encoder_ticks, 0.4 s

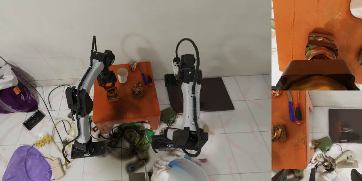R joints -13 72 82 -72 -6 -11, 281 -296 262, 48 0 -88, -1 -100 0, 93. L joints -23 122 120 -90 0 -36, 367 95 156, -4 2 -100, 23 -97 -3, 71. Camera -132 -47 945, 48 -3 -88, -10 -99 -2
1905,2868,2977,1232,1981,1928,93,1789,3439,3413,1023,2046,1637,71

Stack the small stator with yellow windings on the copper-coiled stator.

1905,2868,2977,1232,1981,1928,93,1769,3393,3350,1055,2050,1587,30
